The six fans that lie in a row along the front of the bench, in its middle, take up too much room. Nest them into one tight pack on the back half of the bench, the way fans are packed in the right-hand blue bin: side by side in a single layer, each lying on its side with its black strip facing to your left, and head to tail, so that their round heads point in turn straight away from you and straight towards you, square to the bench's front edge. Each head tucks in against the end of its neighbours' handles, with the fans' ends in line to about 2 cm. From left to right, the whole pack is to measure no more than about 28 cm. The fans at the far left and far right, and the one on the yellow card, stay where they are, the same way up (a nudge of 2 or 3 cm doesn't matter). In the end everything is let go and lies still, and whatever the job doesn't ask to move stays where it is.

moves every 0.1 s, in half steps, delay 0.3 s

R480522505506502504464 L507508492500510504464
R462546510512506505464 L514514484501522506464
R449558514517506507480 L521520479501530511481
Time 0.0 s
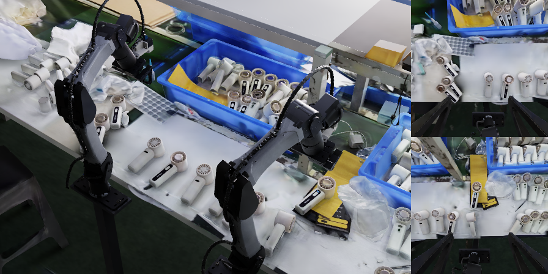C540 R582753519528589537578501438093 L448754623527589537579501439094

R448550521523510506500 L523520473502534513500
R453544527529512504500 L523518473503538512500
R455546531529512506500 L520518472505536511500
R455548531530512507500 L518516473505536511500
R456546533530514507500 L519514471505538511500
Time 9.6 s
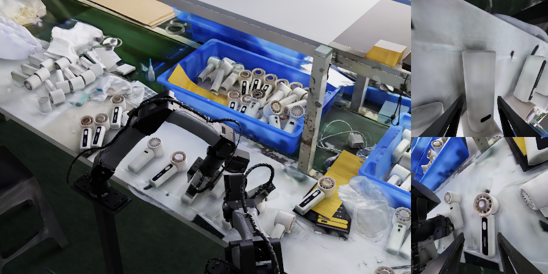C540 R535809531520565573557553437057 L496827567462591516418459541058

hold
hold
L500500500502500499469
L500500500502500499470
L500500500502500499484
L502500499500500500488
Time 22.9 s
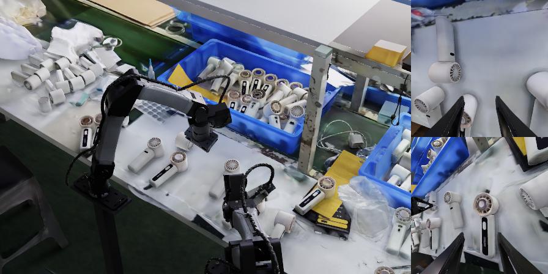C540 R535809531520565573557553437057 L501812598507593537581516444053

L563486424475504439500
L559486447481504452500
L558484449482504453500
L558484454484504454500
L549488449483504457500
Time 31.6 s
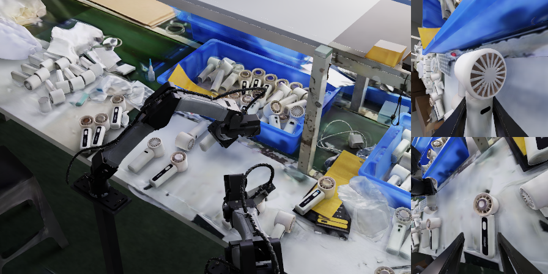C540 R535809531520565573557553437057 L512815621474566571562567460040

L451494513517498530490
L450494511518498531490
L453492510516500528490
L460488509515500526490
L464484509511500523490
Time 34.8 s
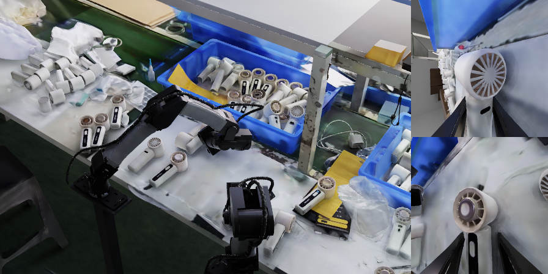C540 R537826539521566572556552435057 L500823626461553575550581469040

R499504498 L508496498495500494490
R499504498 L507496496494500492490
R499504498 L507496496494500492490
R499504498 L507496496494500492490
R499504498 L505498497497500495490
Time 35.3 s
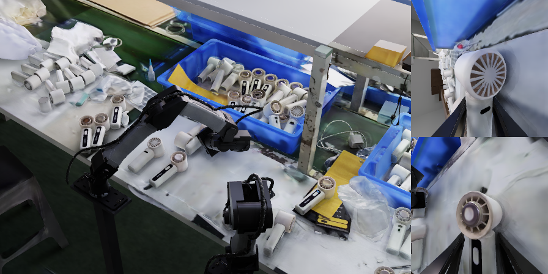C540 R537826540521565573556553436057 L499824627461553575549581468040

R498504496 L503498496
R500504496
R500504496
R500504496
R500504496
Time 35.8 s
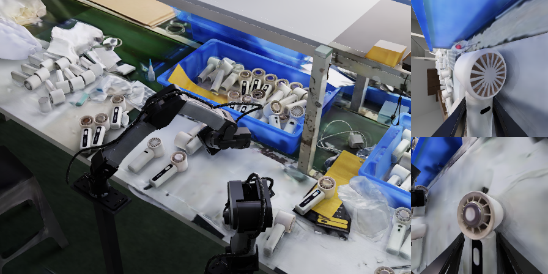C540 R537826540520565573557553437057 L500823627462555574551579467040

R500504496
R500504496
R500504496
R501504497
R501504497
R501504497
R501504497
R499504498
R498504496
R501504497
R501504497
R500504496
R499502498
R501504497
R501502497
R499502498
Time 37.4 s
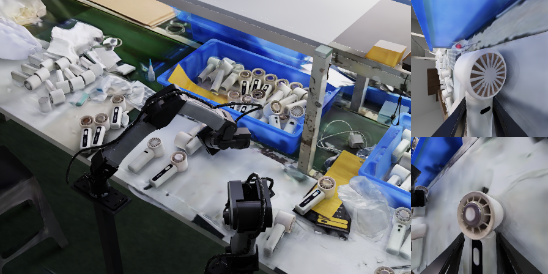C540 R537826540520565573557553437057 L500823627462555574551579467040

R499502498498500501470 L503498501499500498514
R501502497498500501470 L503498501500500500510
R499496503503500501484 L503498501500500500507
R501496502503500501487
R501496502503500501487
R501496502502500499487 L503500501
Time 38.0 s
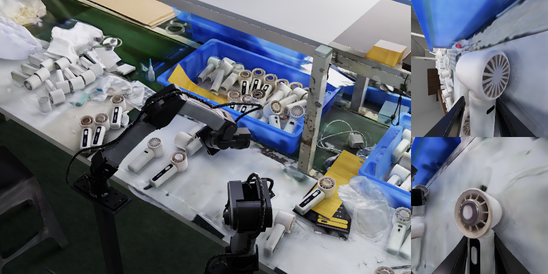C540 R537827539520566572557552437040 L499823626462555574551579467050

R501468506495500494490 L518486491
R502438508489500487490 L530474479
R503432512488500486490 L530474479
R504418540486498476490 L495462471490504489500
R507418559477498467490 L453454467480506481500
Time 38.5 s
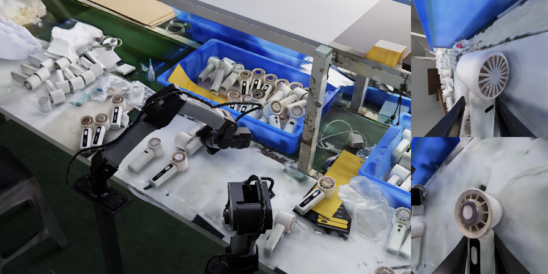C540 R537826538520570569557548434040 L501820626462556574553579468050

R508426572475496463490 L429448473473506473500
R511430577480496463490 L441440484473506460500
R514442569482498464490 L448460494475506459500
R513456549491500473490 L471502494479508475500
R511456555493498472490 L473516491476510478500
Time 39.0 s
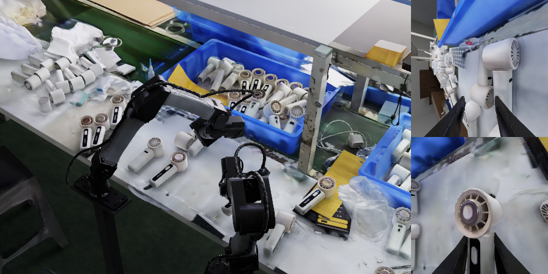C540 R537815548530578555566525429040 L491803621474565571563567462050

R511456564493498472490 L469514491475512477500
R509452582489496470490 L447500488472512471500
R507452572498498474490 L468494494480510472500
R507454568496498473490 L475488494481512469500
R508460567492498470490 L473498491478514473500
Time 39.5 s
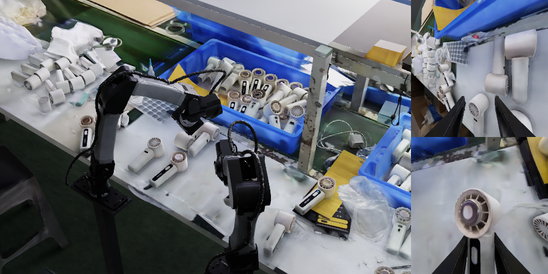C540 R538813556539581544569505428040 L478798621484575564572553455050

R508462581489496468490 L455498486472516471500
R508464565496496473490 L471498492480514477500
R509466560494496474490 L478490491481516474500
R508466563490498471490 L476494487478518473500
R508468581488496466490 L462490485474520470500
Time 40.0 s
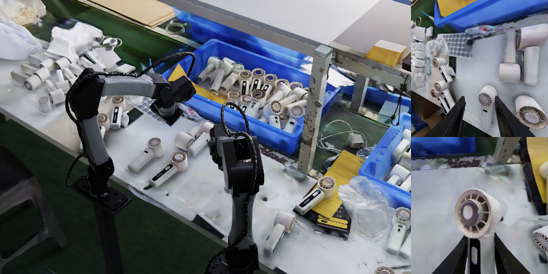C540 R538812565547581536571490430040 L466791621497581558579538452050

R508468565495498471490 L474492488480518477500
R509474564489496468490 L505506487484520486500
R512476574481496462490 L527524487486520494500
R509474573486496467490 L530530492487516495500
R508484570485494465490 L527528496489512496500
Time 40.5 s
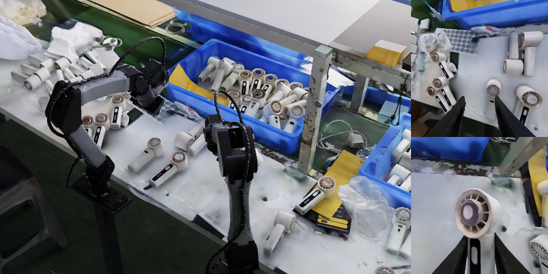C540 R539812574555579527570474434040 L456785620510584553583522448050

R510486553480494463490 L526526498492510497500
R509486560481494462490 L522520500494508496500
R509484545488496470490 L517510503498506496500
R508482530489496472490 L512500505
R509478527491496473490 L506498504
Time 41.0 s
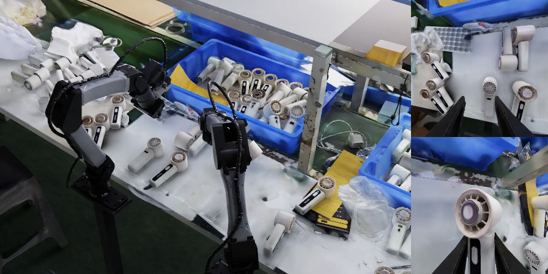C540 R539815590566573518567454441040 L459789618513588546579519442050

R506478535494496474490
R505484533495496476490
R504486527493496477490
R505484524496496478490
R503480525496496478490
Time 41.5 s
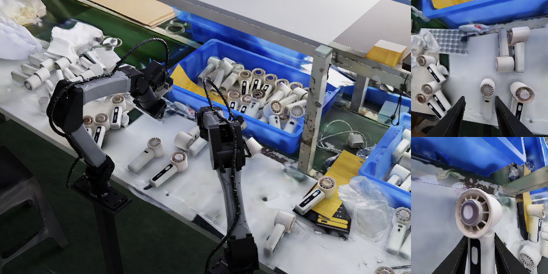C540 R540817594571569513563444446040 L460789619516587547579518441050

R503480525497494479490
R502478521499494480490
R503478514500496482490
R502476513501496484490
R500476513504496485490
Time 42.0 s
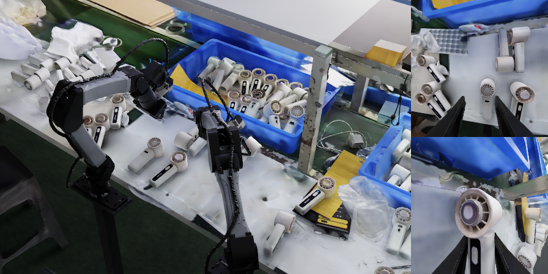C540 R540818597574566510561439450040 L460789619516587547579518441050

R502476513506496486490
R502476513506496486490
R500480513505496488490
R501484511505498491490
R502488508504500494490
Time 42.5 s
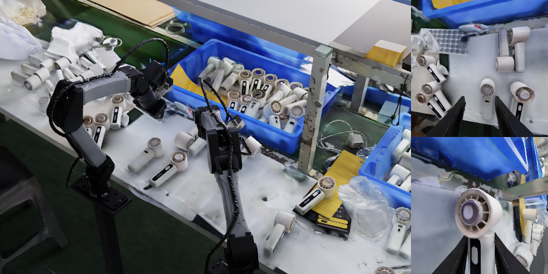C540 R540817597576564510560437451040 L460789619515587547579518441050

R503498501
R504504498
R501506497
R501504497
hold
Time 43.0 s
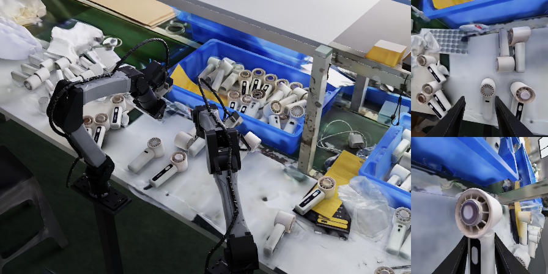C540 R540815599579560513558435450040 L460789619515587547579518441050

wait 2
R499514498
R499524498
R499530498503500501490
R499532498
R498528501
R496516506507498501490
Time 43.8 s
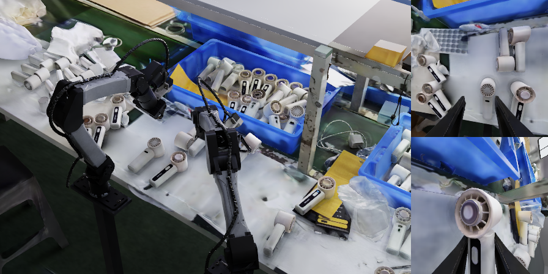C540 R540818598579560511557434451040 L460789619515587547579518441050

R496512506508498503490
R498514505505498502490
R496504506507498501490
R495494509508498503490
R496494506
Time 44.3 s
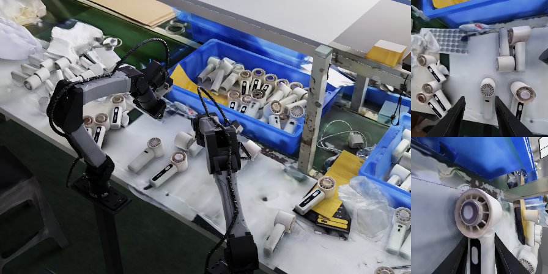C540 R541824597579560511557434452040 L460789619515587547579518441050

R495494504504498505490
R495494504503498505490
R495492503503498505490
R495492503503498505490
R495494503503498505490
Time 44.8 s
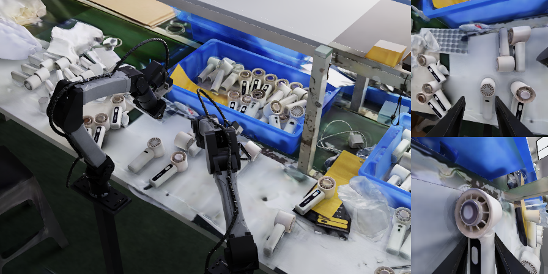C540 R541824597580558513556434450040 L460789619515587547579518441050

R495494503501500506490
R495494503
R495494503
R496494502
R496494502
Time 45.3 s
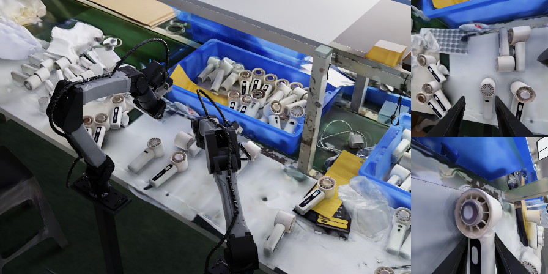C540 R541824597580559513557434450040 L460789619515587547579518441050

R500494500
R500496500
R503496501
R503496501
R504496500
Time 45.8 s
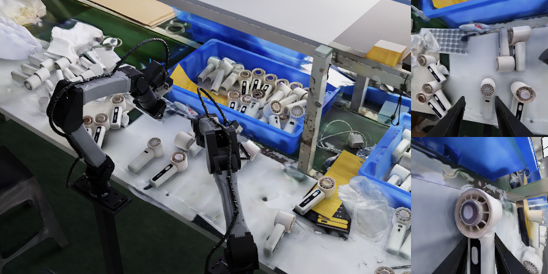C540 R540824598578561513559436450040 L460789619515587547579518441050

R504498500
R504500500
R504500500
R504500500
R504500500
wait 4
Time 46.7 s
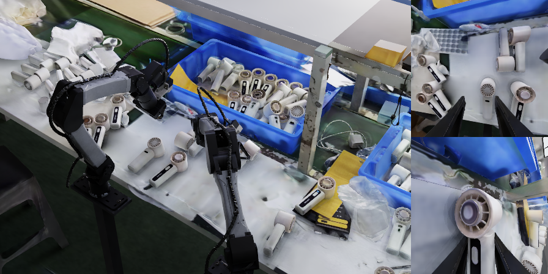C540 R540823598578561513559436450040 L460789619515587547579518441050

hold
hold
hold
R499504498500500500518 L500500500500500500505
R499504498500500500518 L500500500500500500505
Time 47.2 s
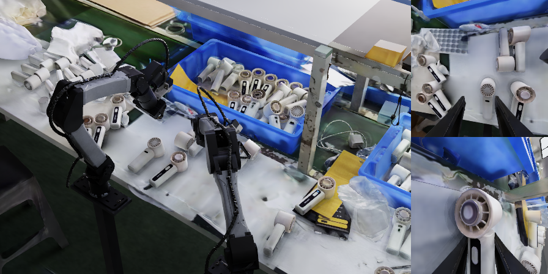C540 R540823598579560513558436450040 L460789619515587547579518441050

R499504498500500500514
R497506499
R499508498
R497506499
R485488505 L520502481504516500500
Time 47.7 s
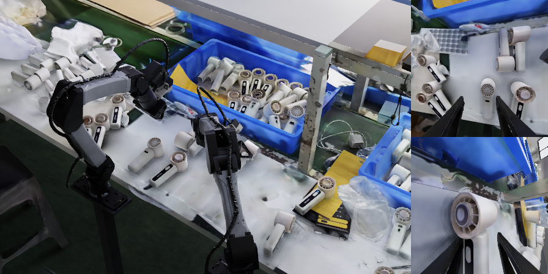C540 R540822598579559514557435450057 L460789619515587547579518441054

R470470512 L538506464507532501500
R479452490503502505500 L547506455511538499500
R492456457500504509500 L546496462514538497500
R511464428495506509500 L544490472513534496500
R522450431505508515500 L544490476513534496500
R528442439513508518500 L543494474513534496500
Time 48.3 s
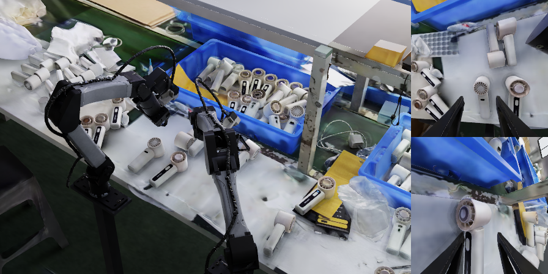C540 R538816596579560514557436449057 L466792610522587545566521428054

R535446440516510519500 L542494473513534496500
R525464461515508517500 L533490481511526495500
R523476460513506518500 L534488483511526495500
R524482453511506517500 L536490478511528495500
R528478439510506520500 L542494468511532495500
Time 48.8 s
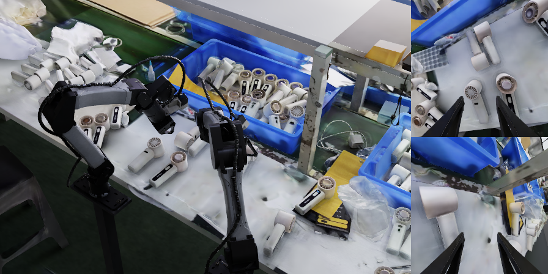C540 R545806583577563512557441443057 L472793605530585544551524418054

R523474460511504517500 L535492476511526495500
R524472459512504516500 L536490478510526493500
R524476455510502515500 L538490477510528493500
R530480438508502516500 L544490472511532495500
R523482455507500514500 L536490478508526494500
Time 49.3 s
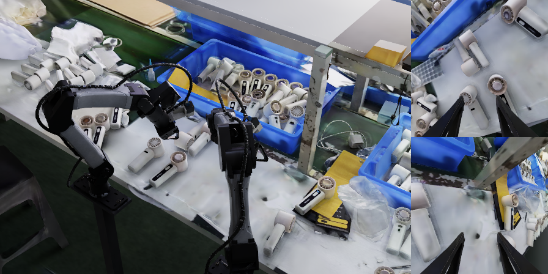C540 R552800572574566512557449436057 L478794599536583542537528411054

R524480457508500516500 L538492477508526494500
R524482455508500516500 L540496473509528496500
R530484438507500519500 L546500466509534496500
R523484455505500515500 L539500474507528496500
R522482458508500516500 L537500475507528496500
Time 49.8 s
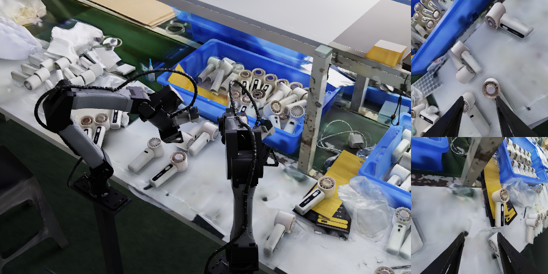C540 R559796558570570512557455431057 L484794593544581538520533408054

R523486455508498516500 L541500471507530496500
R527490438506498517500 L548500465507534496500
R522488454505498515500 L540500472505528496500
R521484461507496514500 L540500472505528496500
R524488457506496517500 L543498470506530495500
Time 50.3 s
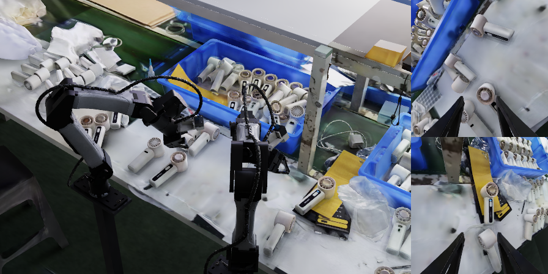C540 R566791546567574512555462426057 L489795588549580535505537407054

R527490442506496517500 L547500464507534496500
R521490456505496515500 L540500472505528496500
R516488461507494514500 L541496471506528495500
R520490459506492517500 L545494469506530495500
R526490445506494517500 L549496460506536495500
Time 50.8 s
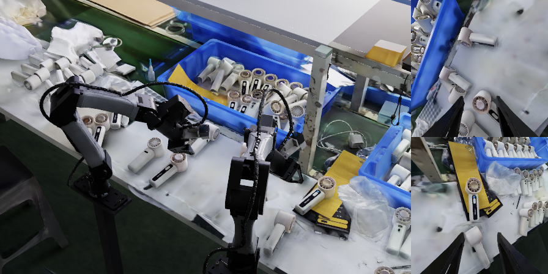C540 R574786533564576512552469420057 L495797583553580528489540409054

R518490460505492515500 L543492470505530493500
R515490462505490515500 L548486470505530491500
R517492458504490518500 L550482466506532490500
R526488445507492519500 L557486461507536492500
R515490463507490514500 L551480468505530491500
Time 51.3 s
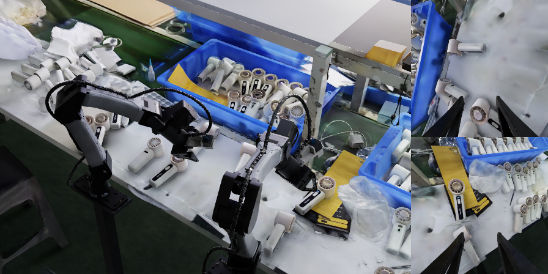C540 R582782521559579513550477417057 L500800577556580522472543414054

R514486469509486513500 L556474468505530488500
R516482470510484515500 L557472466505532487500
R529474455512488514500 L562476458505536488500
R521470474512486510500 L553476467504530489500
R520464481515484508500 L555476466504530489500
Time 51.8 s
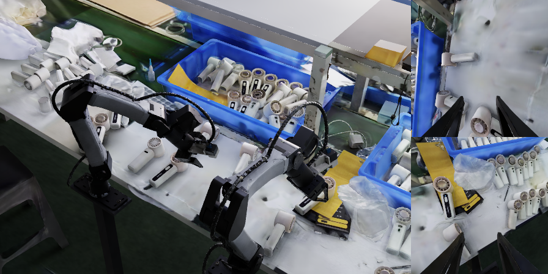C540 R588781508554583512547482413057 L505802572557581515458545421054

R523462478516484510500 L554476465504532489500
R534458461517488512500 L559478457504536489500
R527468478513484509500 L551478464504532489500
R524474481513482509500 L551478464504532489500
R525474479516482510500 L554478460504534489500
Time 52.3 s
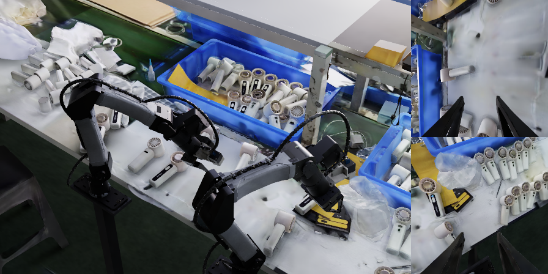C540 R596775493550586512541489409057 L512803565559581507444547432054

R537464462518488509500 L560478455504538489500
R531468478516486505500 L550480462502530490500
R514480506513480503500 L556482455505538491500
R502488526512478501500 L562484445505546491500
R500490527511482499500 L575486434507554492500
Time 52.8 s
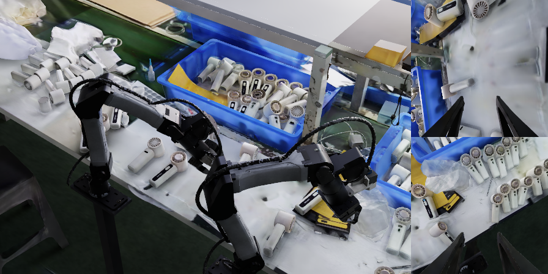C540 R602771482545588514538496408057 L518804559559581499433549445054

R503488525510486497500 L574490428508558494500
R506486522510486497500 L571490427508560494500
R506486522510488497500 L565494428507560496500
R507488519508490498500 L561496430508560498500
R504494513506492499500 L559500429509562500500
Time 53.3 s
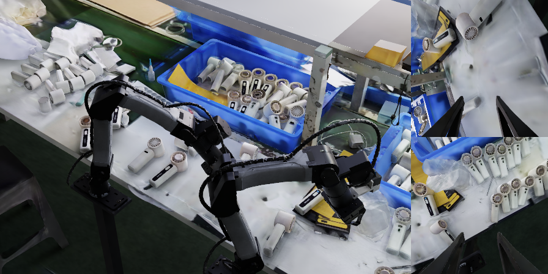C540 R601770484543588518543498410057 L530805549558581487420552470054

R504498507 L556504428509562500500
L553506427508562503500
L549508427508562503500
L547508428508562503500
L524506448504546505500
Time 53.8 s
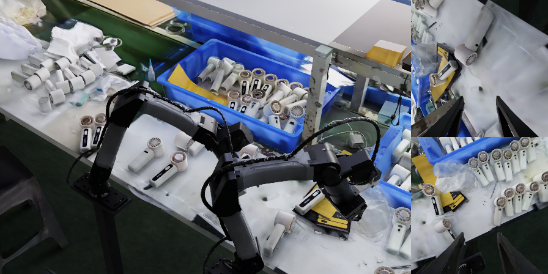C540 R602769486542588524547501412057 L544806537551582475415553503054

L518508451503542505500
L514510455504540507500
L524508455503540505500
L511510463501532506500
L500512469499528507500
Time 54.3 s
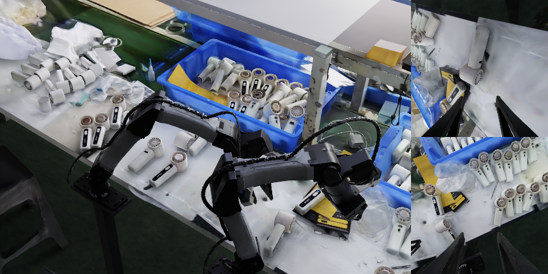C540 R602769486542587524547501412057 L553807528543584468419552528054

L498510472497524508500
L506506471498524505500
L506508471498522505500
L502510472496520506500
L500510473497520508500
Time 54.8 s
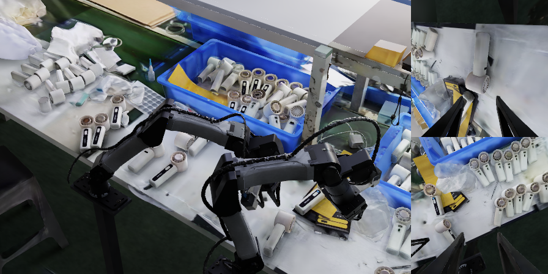C540 R602769486542587524547501412057 L556807525538586465423550539054

L501510475496518506500
L497510477496516506500
L490510480495514509500
L490508485495510507500
L491506487494508505500
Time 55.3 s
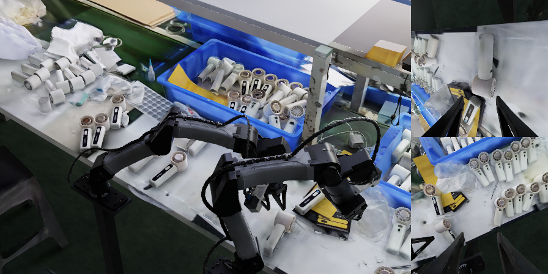C540 R602769486542588524547501412057 L559808522535587464426549546054

L488508488494506505500
L489506487494506505500
L491508491494506505500
L494506492495504504500
L498504496
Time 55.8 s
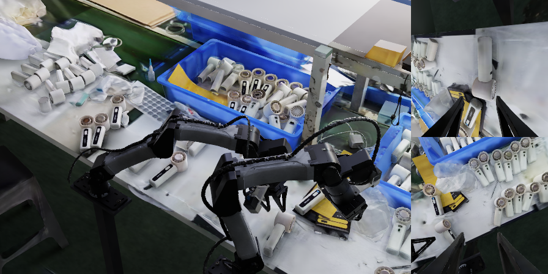C540 R602769486542588523547501412057 L558808521533587463427548548054

hold
L504496500
L505494502
L505496502
L504498503
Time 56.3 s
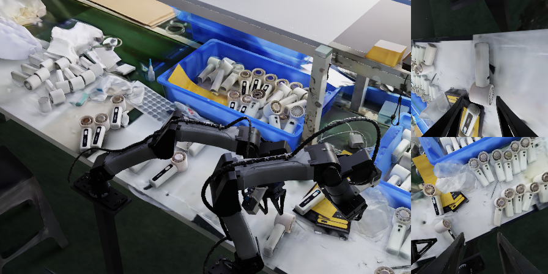C540 R602769486542588523547501412057 L557809520529587460426547549054

L504498503
hold
hold
L505530493500496500500
L511554486
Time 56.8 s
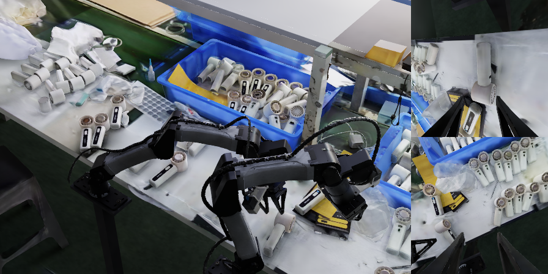C540 R602769486542588523547501412057 L557809519530587460427548549054

L511572481500494500500
L512568479502494499500
L510550484502494499500
L515538486501494497500
L515534490502494499500
L513536491503494501500
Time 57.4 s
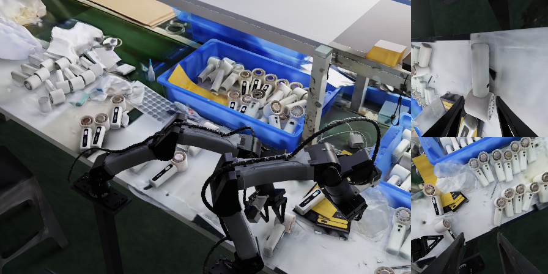C540 R602769486542588523547501412057 L558819516530586460426548548054

L511534490503494501500
L511522490
L513510491
L513508491503496496500
L514514493
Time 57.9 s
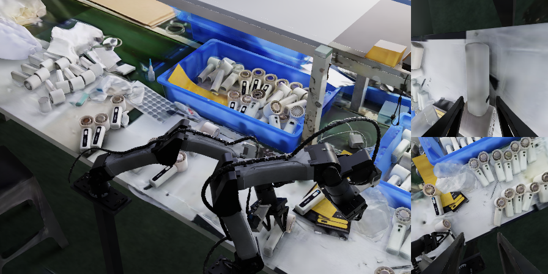C540 R602769486542588523547501412057 L560825515529587460425547547054

L511512495
L507508496
L504502498
L504498500
L504498498
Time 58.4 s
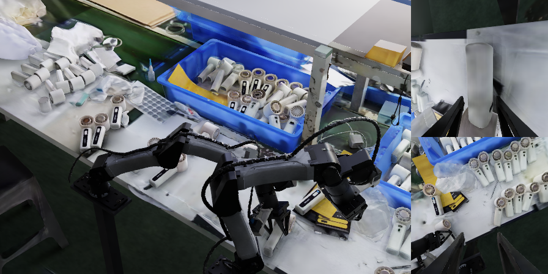C540 R602769486542588523547501412057 L561827513530587460426548547054

L504498498
L504498498
L504496500
L503496501
hold
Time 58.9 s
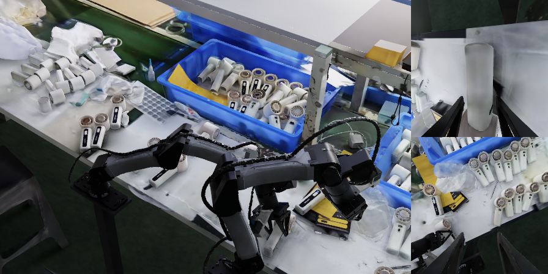C540 R602769486542588523547501412057 L561827513531587462425547546054

hold
hold
hold
L498502501500500500470
L498502501500500500470
L498502501500500500484
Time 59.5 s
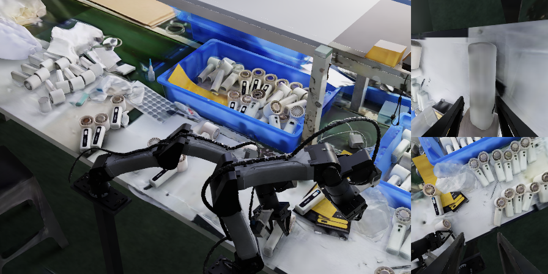C540 R602769486542588523547501412057 L562826513532587462425548546054

L498502501500500500488
L498502501500500500488
L496502502501500502488
L495470504501490502490
L496438506501480502490
